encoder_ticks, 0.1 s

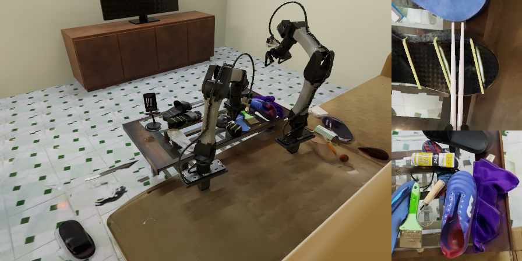R joints -12 78 99 -82 -7 -11, 287 -322 318, 49 2 -87, 1 -100 -1, 93. L joints -57 107 86 -69 0 23, 191 -10 105, 0 0 -100, -98 -17 0, 7. Camera -754 717 826, 73 -39 -56, -47 -88 -1
1906,2937,3176,1113,1967,1922,93,1401,3267,3025,1265,2046,2313,7

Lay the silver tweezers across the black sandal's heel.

1906,2937,3176,1113,1967,1922,93,1390,3287,2970,1338,2043,2302,0
